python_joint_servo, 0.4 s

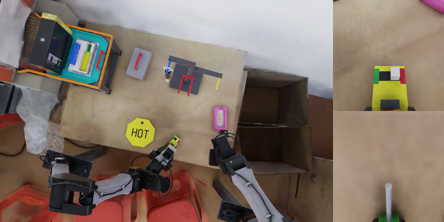R joints 38 100 56 -45 1 26, 222 -223 14, 0 0 -100, 19 -98 0, 15. L joints -80 117 56 14 -46 -39, 202 -13 33, 79 -34 -51, -39 -92 0, 30. Camera 290 26 1010, 6 2 -100, 28 -96 0
right.servo_j([0.660, 1.743, 0.978, -0.793, 0.015, 0.461])
right.gripper.move(0.015)
left.servo_j([-1.389, 2.048, 0.983, 0.246, -0.797, -0.675])
left.gripper.move(0.030)

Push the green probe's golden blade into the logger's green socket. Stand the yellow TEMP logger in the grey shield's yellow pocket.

right.servo_j([0.662, 1.691, 1.042, -0.920, -0.003, 0.492])
right.gripper.move(0.000)
left.servo_j([-1.389, 1.964, 1.010, 0.135, -0.810, -0.705])
left.gripper.move(0.000)
